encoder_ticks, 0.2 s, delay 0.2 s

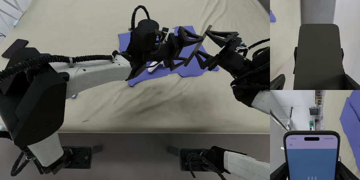R joints -11 81 37 42 -53 90, 390 -231 251, 74 67 -1, -3 1 -100, 77. L joints -43 120 84 34 40 -90, 362 -188 244, 14 -99 -3, 3 -2 100, 93. Camera 72 7 531, 42 0 -91, 2 -100 0
1920,2966,2469,2529,1442,3071,77,1564,3413,3001,2437,2498,1019,93

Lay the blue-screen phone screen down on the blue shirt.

1920,2966,2469,2528,1442,3071,40,1558,3407,3007,2430,2493,1024,94
